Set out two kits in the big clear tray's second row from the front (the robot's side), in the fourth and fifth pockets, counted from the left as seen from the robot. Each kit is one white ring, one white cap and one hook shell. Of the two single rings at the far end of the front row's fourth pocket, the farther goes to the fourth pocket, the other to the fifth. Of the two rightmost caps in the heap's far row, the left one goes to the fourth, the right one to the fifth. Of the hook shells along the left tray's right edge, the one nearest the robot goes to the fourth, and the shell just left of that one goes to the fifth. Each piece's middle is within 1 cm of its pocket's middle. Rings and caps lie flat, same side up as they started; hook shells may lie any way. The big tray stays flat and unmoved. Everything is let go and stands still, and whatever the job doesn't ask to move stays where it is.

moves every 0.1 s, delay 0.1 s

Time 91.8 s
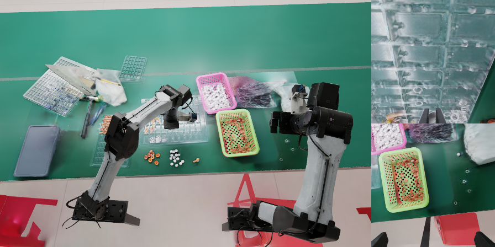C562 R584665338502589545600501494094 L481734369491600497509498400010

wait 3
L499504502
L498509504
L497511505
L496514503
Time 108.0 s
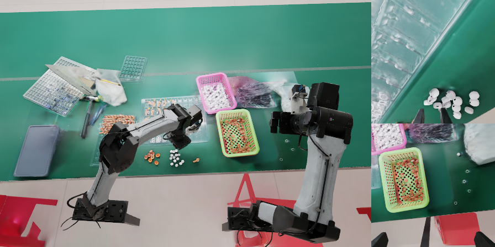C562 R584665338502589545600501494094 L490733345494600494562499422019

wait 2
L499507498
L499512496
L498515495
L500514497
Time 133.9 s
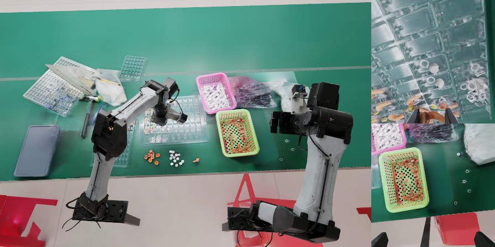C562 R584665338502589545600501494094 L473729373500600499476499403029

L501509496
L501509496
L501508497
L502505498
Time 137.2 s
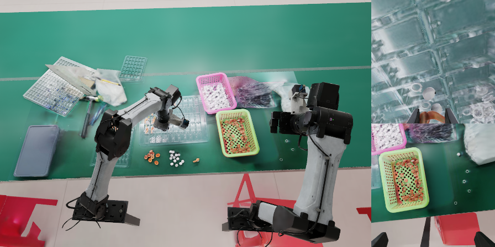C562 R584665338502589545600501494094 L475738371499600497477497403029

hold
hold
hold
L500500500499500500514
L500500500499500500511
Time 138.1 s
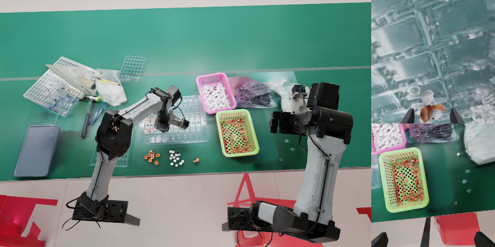C562 R584665338502589545600501494094 L475739371498600497477496403040

L500497501
L500496501
L500495501
L500495500
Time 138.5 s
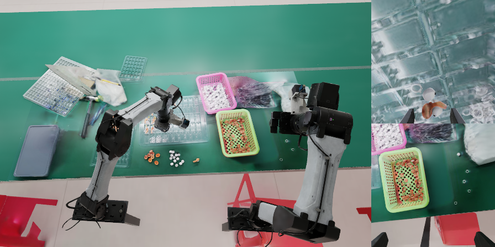C562 R584665338502589545600501494094 L475738371498600497477496403040

L500494500
L500492500
L500489501
L499487500
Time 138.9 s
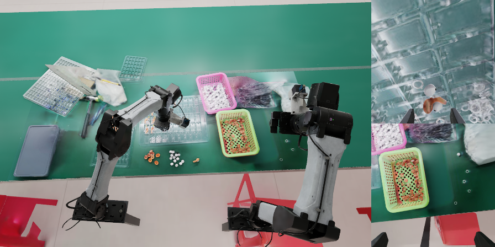C562 R584665338502589545600501494094 L475736371498600497477496403040

L499485499
L498485498
L498486498
L498487498
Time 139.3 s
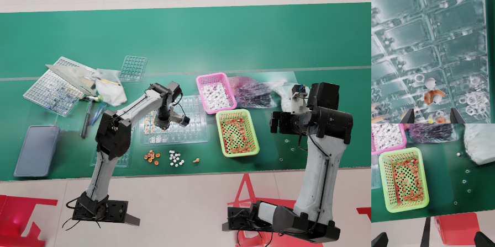C562 R584665338502589545600501494094 L475733371498600496477496403040

L485488499502503499500
L473487500504505498500
L461485500505508498500
L455478506508509496500
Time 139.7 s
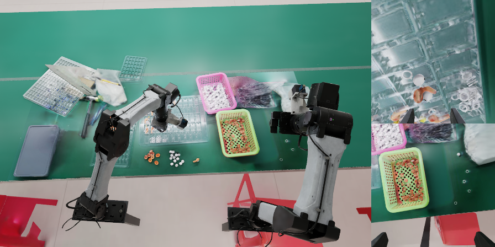C562 R584665338502589545600501494094 L471734368496600492474492404040

L457475511511510495500
L458478508511512495500
L459483506511514496500
L458486504510514497500
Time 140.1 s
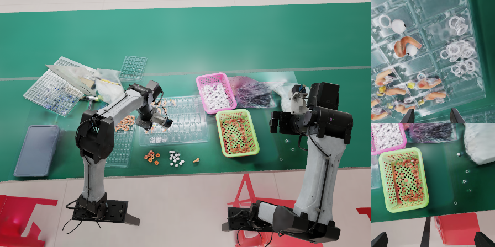C562 R584665338502589545600501494094 L455731369499600496468496405040

L460488504510514497500
L464488504510513497500
L470488504510513497500
L477489504509511497500
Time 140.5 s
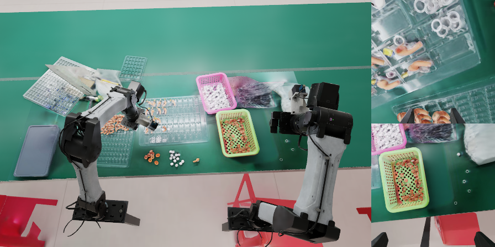C562 R584665338502589545600501494094 L442730369500600500459500409040

L482489504508510497500
L486492503507507497500
L489494502506505498500
L490495502506504498500
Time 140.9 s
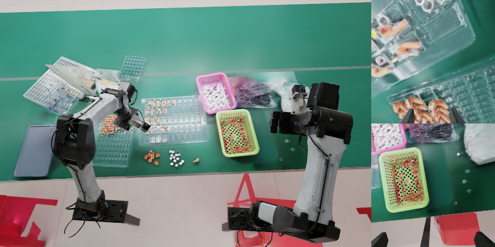C562 R584665338502589545600501494094 L436730369502600502453503412040

L491494502506503499500
L491494502506502499500
L491493503506502499500
L492493503505501499500
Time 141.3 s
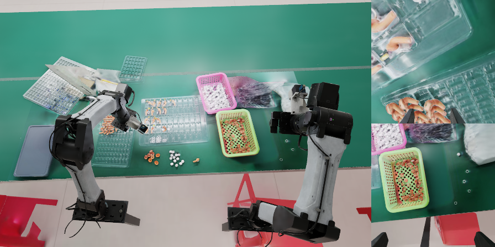C562 R584665338502589545600501494094 L433732368503600503451504413040

L494492503505501499500
L496491502505501499500
L498491501505501499500
L498490501504501499500
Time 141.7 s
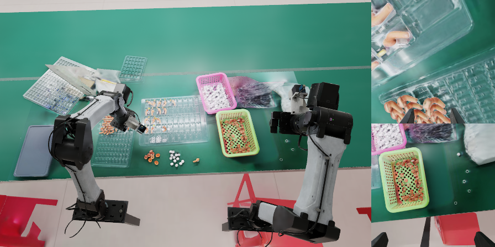C562 R584665338502589545600501494094 L432733369503600503450504413040

L498490501504501499500
L498489502504501499500
L498491501504500499500
L498495501
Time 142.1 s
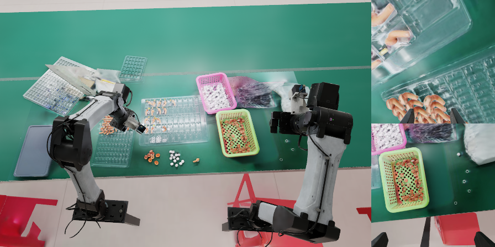C562 R584665338502589545600501494094 L432731369504600505450507414040

hold
hold
hold
hold
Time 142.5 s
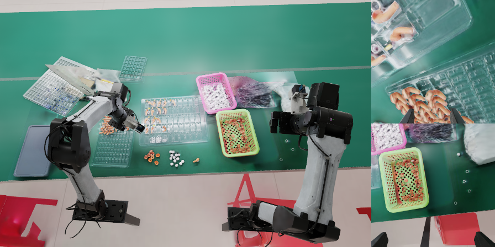C562 R584665338502589545600501494094 L432730369504600508450509414040

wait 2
L497508500
L495514500
L495514500
L496515501
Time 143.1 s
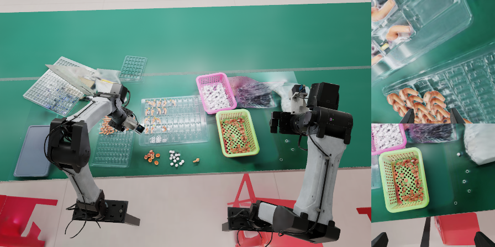C562 R584665338502589545600501494094 L431732369504600508450509414040

L498516502
L499515501
L499516501
L500516501
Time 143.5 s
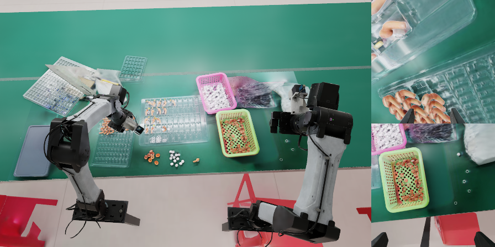C562 R584665338502589545600501494094 L430734370504600509450510414040

L500516500
L500517499
L500517499
L500517500
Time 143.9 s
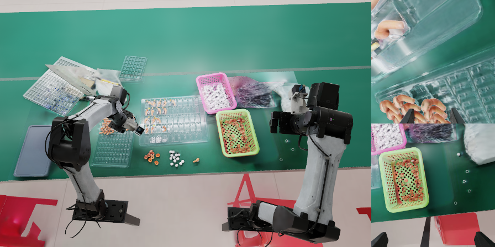C562 R584665338502589545600501494094 L430736370504599509450510414040

L500514500
L500511499
L500509498
L500509498
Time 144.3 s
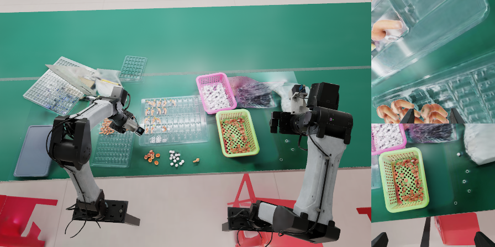C562 R584665338502589545600501494094 L430738370504599509450510414040

L500509498
L500509498
L500507498
L500504499
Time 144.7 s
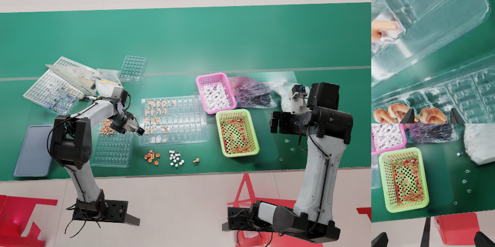C562 R584665338502589545600501494094 L430739370504600508450509414040

hold
hold
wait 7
L500501499500500500483
L500501499500500500483
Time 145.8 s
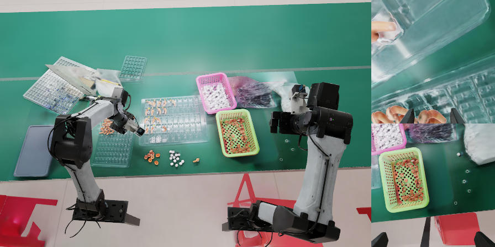C562 R584665338502589545600501494094 L430740370504600507450508414036

L500501501500500500491
L500501501501500500495
L500501501501500500495
L500501501501500500495
L500499501500500500505
L500498500
L500496500
L500493502
L501490502
L501486502
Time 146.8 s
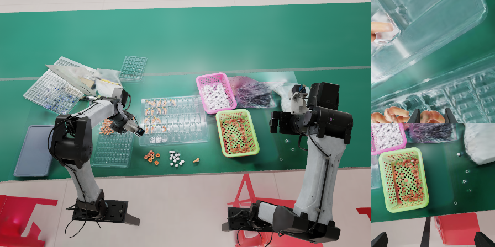C562 R584665338502589545600501494094 L430740370504600507450508414028

L500481502
L501476501
L500473500
L500470499
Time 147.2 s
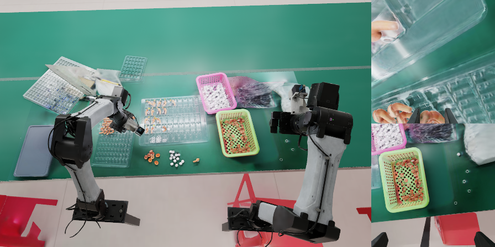C562 R584665338502589545600501494094 L430738370504600506450507414028

L500473499
L500475500
L500477500503500499500
L500478501503500499500
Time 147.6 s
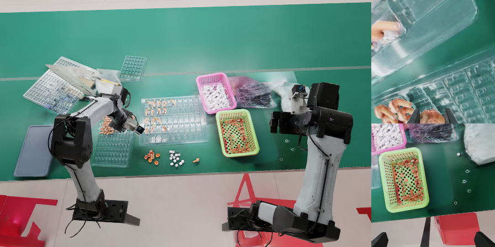C562 R584665338502589545600501494094 L430737369504600504450505413028

L501478502504500499500
L500478502504500500500
L500480503504500500500
L500485503503500500500
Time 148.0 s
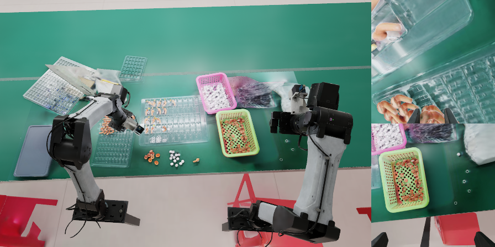C562 R584665338502589545600501494094 L430734369504600505450506414028

L500494501
hold
L500503499
L500503500
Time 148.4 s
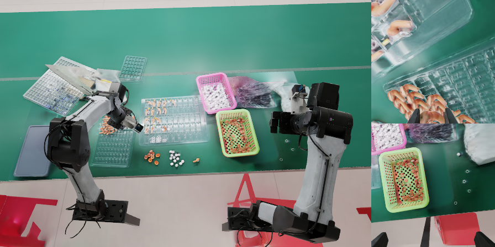C562 R584665338502589545600501494094 L430731370504600507450509414028

L500502500
L500502500
L500502500
L500502500
L500502500
L500502500
L500502500
L512501501499497500500
L524499502498495501500
L536497504497492501500
L544498504496490501500
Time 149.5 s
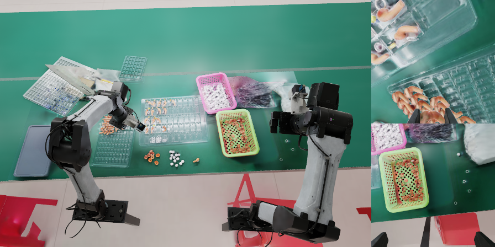C562 R584665338502589545600501494094 L434729371505600508452509413028

L540500501495488502500
L538501499494486503500
L537500499494485503500
L537500499494485503500
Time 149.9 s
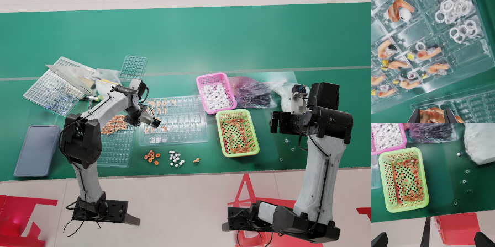C562 R584665338502589545600501494094 L449728373504600506458507410028

L538501498494486503500
L538503498494485504500
L537504498494486504500
L535506497494486504500
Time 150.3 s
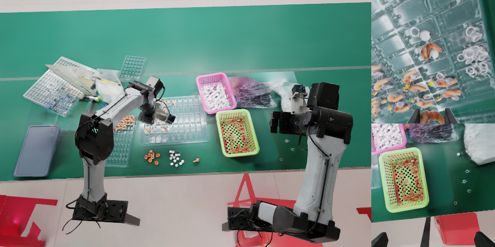C562 R584665338502589545600501494094 L464726374503600503468504405028

L529506496494487504500
L523507496494487504500
L518507496495489504500
L514507496495491504500
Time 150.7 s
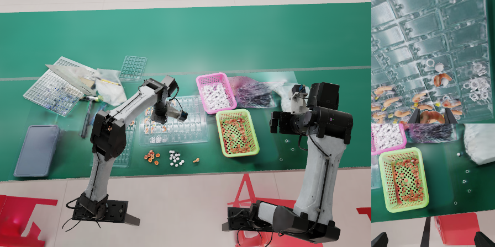C562 R584665338502589545600501494094 L475727374502600501478501403028

L508507495496493504500
L506509494496495503500
L504511493497497503500
L506512495498498502500
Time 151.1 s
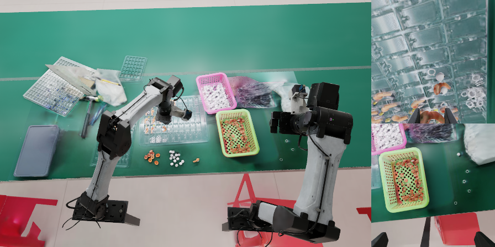C562 R584665338502589545600501494094 L478727374501600498483498401028

L508512495
L509513496
L509514496
L507514498
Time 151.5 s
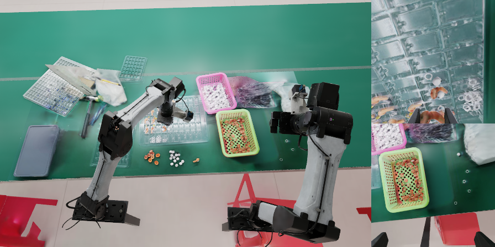C562 R584665338502589545600501494094 L479728373500600498484498401028

L505512499
L503511499
L503510500
L502509500
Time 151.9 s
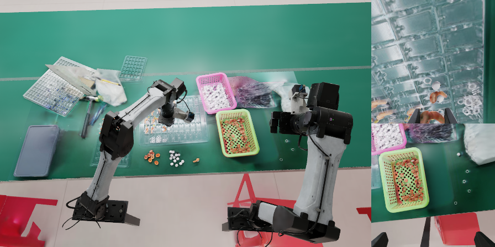C562 R584665338502589545600501494094 L480729372500600497484498401028

L502509499
L501505499
hold
hold
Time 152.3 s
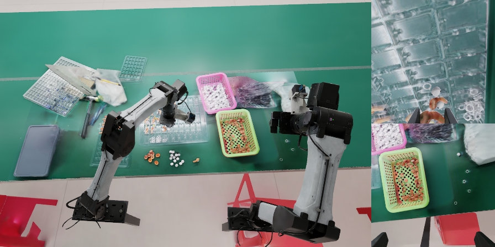C562 R584665338502589545600501494094 L481731372500600497485497401028

hold
hold
L500506498
L501510497
L502511497500500501500
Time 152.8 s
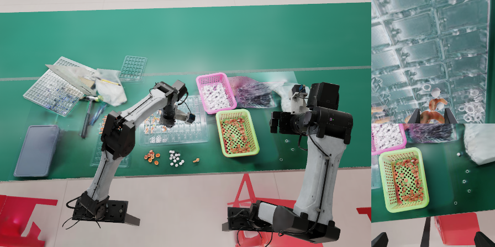C562 R584665338502589545600501494094 L481732372499600497485496401028

L503509500
L503507502
L502509502
L501511501
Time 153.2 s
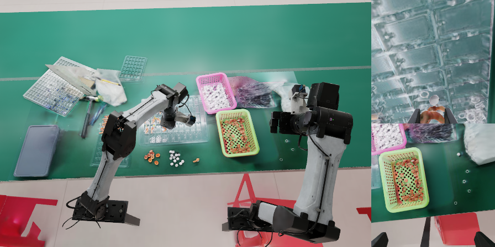C562 R584665338502589545600501494094 L481735371499600497485497401028

L501511501
L501511501
L501508500
L501505500
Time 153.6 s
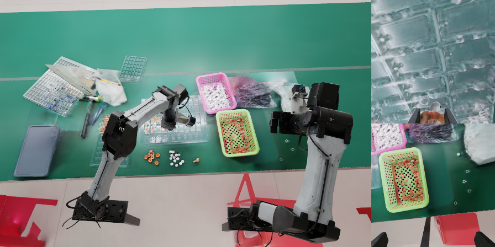C562 R584665338502589545600501494094 L482738371498600497485497401028

L500503500
hold
hold
hold
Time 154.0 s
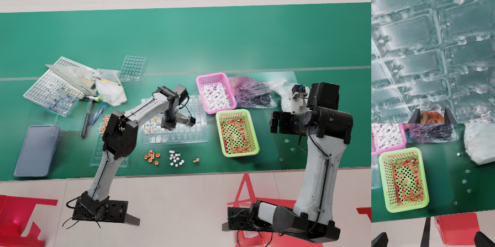C562 R584665338502589545600501494094 L482738371499600497485497401027

hold
L500501499499500500514
L500501500499500500513
L500500500500500500508
hold
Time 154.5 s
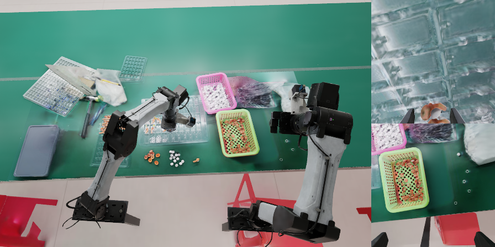C562 R584665338502589545600501494094 L482739371498600497485496401040

L501497500
L501497500
L501496501
L501495501
L501493501
L501492501
L501489502
L502486502
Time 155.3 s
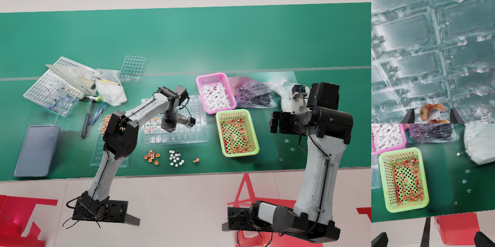C562 R584665338502589545600501494094 L481739371498600496485496401040

L502483502
L501482501
L500482499
L499481498
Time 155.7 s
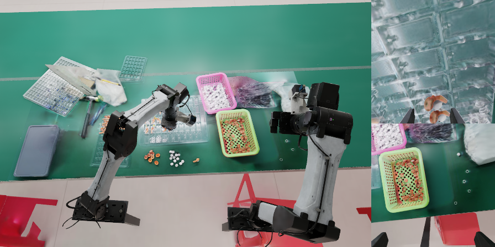C562 R584665338502589545600501494094 L482735372499600497485497401040

L499483498
L499484498
L492483501
L487481503
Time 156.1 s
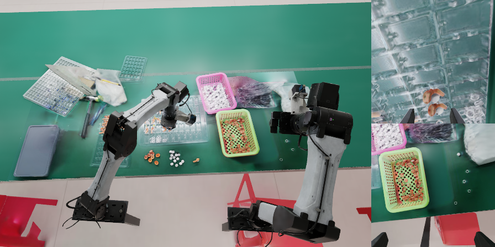C562 R584665338502589545600501494094 L482733371498600496485496401040

L483479506
L484478506
L483476507
L485475506502500498500
